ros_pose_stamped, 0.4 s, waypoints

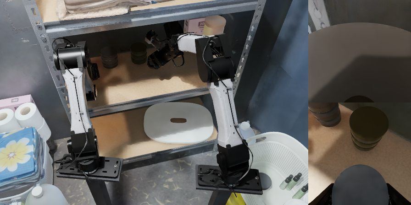R 515 54 76, 42 52 -75, 80 -60 3, 78. L 497 390 26, 90 38 -22, 39 -92 0, 77. Camera -417 -24 823, 67 6 -74, 9 -100 0
right_pose: {position: {x: 0.5149, y: 0.0542, z: 0.0759}, orientation: {x: -0.833, y: -0.423, z: -0.326, w: 0.145}}
right_gripper: {position: 0.0784}
left_pose: {position: {x: 0.4968, y: 0.3897, z: 0.0257}, orientation: {x: -0.764, y: -0.157, z: -0.614, w: 0.124}}
left_gripper: {position: 0.0775}

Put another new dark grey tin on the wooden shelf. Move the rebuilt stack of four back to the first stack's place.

right_pose: {position: {x: 0.5065, y: 0.0760, z: 0.0221}, orientation: {x: -0.819, y: -0.468, z: -0.284, w: 0.172}}
right_gripper: {position: 0.0673}
left_pose: {position: {x: 0.4979, y: 0.3881, z: 0.0120}, orientation: {x: -0.771, y: -0.153, z: -0.607, w: 0.121}}
left_gripper: {position: 0.0724}
